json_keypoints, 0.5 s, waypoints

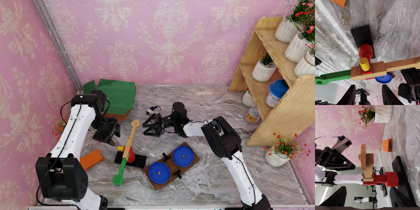R 353 130 115, -37 93 0, -2 -1 -100, 68. L 262 250 181, -5 -30 -95, 92 -38 7, 41. Camera -117 69 891, 62 0 -78, 0 -100 0
{"right": {"points": [397.5, 18.2, 115.1, 354.2, 130.0, 159.0, 352.6, 129.5, 71.3]}, "left": {"points": [267.6, 286.1, 295.1, 289.9, 238.3, 183.1, 233.5, 261.4, 178.6]}}

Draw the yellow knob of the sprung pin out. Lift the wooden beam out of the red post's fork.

{"right": {"points": [397.8, 17.4, 113.9, 355.1, 129.6, 158.1, 353.3, 128.9, 69.6]}, "left": {"points": [272.3, 292.8, 273.6, 292.8, 246.2, 160.7, 232.4, 259.1, 161.3]}}
